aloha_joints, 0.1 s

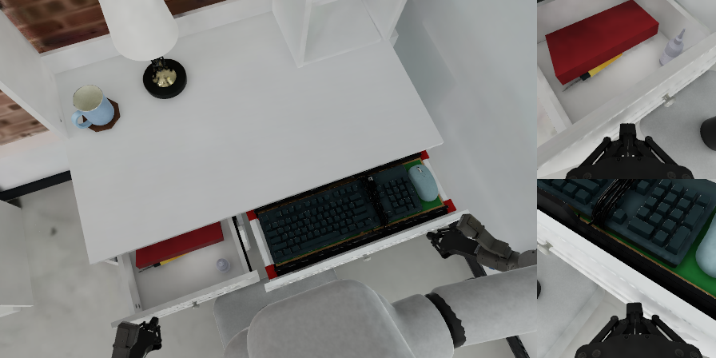R joints 35 102 -121 -93 56 -49 11, 136 -440 -54, 61 44 -66, 58 -81 -1, 0. L joints -9 99 95 -112 -47 -38 9, 179 328 -56, 61 -46 -65, -59 -81 2, 0. Camera 105 44 1028, 30 -11 -95, -34 -94 0
[-0.163, 1.722, 1.666, -1.959, -0.827, -0.669, 0.160, 0.00, 0.609, 1.775, -2.111, -1.626, 0.974, -0.862, 0.194, 0.00]

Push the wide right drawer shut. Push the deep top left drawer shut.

[-0.200, 1.711, 1.614, -1.953, -0.881, -0.620, 0.112, 0.00, 0.638, 1.770, -2.054, -1.631, 1.011, -0.802, 0.234, 0.00]
